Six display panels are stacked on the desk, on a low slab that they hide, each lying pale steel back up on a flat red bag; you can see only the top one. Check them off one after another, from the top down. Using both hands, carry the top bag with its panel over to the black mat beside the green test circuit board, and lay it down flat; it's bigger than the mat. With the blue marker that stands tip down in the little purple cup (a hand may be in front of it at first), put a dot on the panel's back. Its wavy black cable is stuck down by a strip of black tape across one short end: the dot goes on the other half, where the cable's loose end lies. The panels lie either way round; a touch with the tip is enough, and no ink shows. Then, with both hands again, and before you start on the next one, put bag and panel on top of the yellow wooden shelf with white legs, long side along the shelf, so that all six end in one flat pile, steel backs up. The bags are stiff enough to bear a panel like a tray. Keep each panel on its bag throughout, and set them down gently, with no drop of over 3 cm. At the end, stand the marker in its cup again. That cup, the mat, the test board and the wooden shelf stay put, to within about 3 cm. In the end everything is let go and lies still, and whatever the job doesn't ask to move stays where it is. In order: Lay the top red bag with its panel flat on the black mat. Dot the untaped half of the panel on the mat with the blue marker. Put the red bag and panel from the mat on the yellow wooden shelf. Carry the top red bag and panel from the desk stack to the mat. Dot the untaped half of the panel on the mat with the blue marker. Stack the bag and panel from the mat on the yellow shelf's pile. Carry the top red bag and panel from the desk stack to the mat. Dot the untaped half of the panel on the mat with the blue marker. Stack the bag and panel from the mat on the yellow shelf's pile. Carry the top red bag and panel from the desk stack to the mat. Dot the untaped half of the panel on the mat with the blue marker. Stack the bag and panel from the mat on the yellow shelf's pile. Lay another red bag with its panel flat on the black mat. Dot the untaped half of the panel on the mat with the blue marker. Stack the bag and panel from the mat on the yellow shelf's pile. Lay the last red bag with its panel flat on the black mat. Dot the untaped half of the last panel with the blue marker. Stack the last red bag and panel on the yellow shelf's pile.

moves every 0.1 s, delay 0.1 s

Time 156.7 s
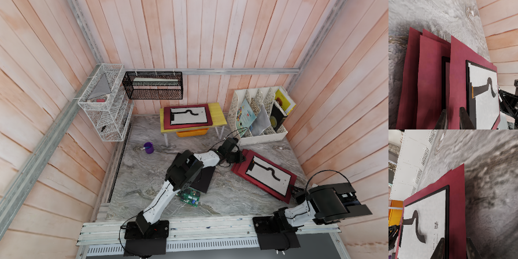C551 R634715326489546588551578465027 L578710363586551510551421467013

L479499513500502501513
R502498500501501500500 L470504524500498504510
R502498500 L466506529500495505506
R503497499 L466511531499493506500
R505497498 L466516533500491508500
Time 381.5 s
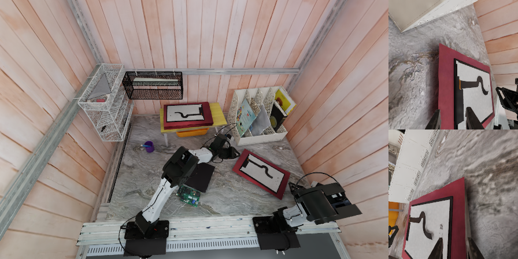C551 R635714328492548587554576463025 L569712370587547511548420465027

R497508497502502505500 L501516508500497503500
R496505498502501505500 L499513508500497503500
R494504498502501506500 L498510508500497503500
R494503498501501507500 L498509509500497503500
R494502498501501507500 L497509509500497503500
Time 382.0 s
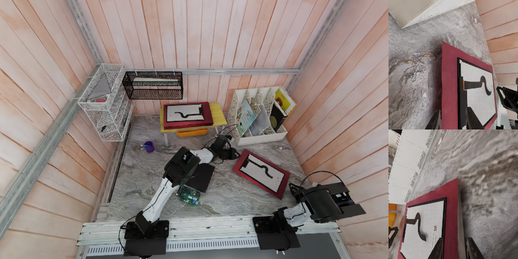C551 R636716328493548588554575463025 L570713370587547511548420464027

R493502498501501507500 L497510508499497503500
R494502498501501507500 L496511507499497503500
R494502499501501506500 L495509505499497503500
R495501499501500505500 L496506503499498502500
R496500500 L498502502
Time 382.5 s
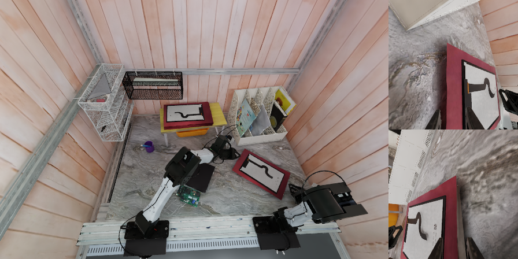C551 R635716327492547588551578463025 L570715371586549512550421465027

R497500500
hold
hold
hold
hold
